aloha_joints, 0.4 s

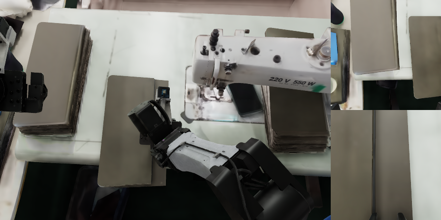R joints 44 108 55 -4 19 38, 343 23 17, 59 11 -80, 3 -99 -12, 21. L joints 13 77 98 -84 6 12, 275 274 311, 46 1 -89, -1 -100 -1, 95. Camera 15 -14 822, 42 2 -91, 6 -100 0
[0.221, 1.342, 1.710, -1.471, 0.098, 0.205, 1.00, 0.769, 1.891, 0.954, -0.067, 0.339, 0.669, 0.22]

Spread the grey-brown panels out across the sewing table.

[0.221, 1.342, 1.710, -1.471, 0.098, 0.205, 1.00, 0.794, 1.921, 1.004, -0.145, 0.354, 0.698, 0.33]
